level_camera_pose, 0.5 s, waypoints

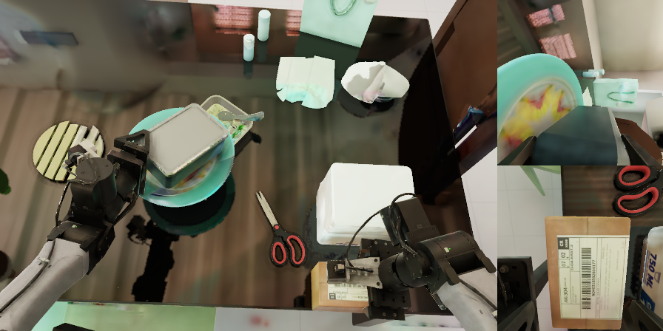R 239 776 129, -24 97 -1, 4 2 100, 92. L -206 722 389, 22 37 90, 25 -92 31, 80. Camera 903, 2 90 44, 100 -2 0
R560694282476597499504502600092 L449681347522537590525408531080

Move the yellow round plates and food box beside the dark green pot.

R560693283477597501505500600092 L449681347522538590525409532041
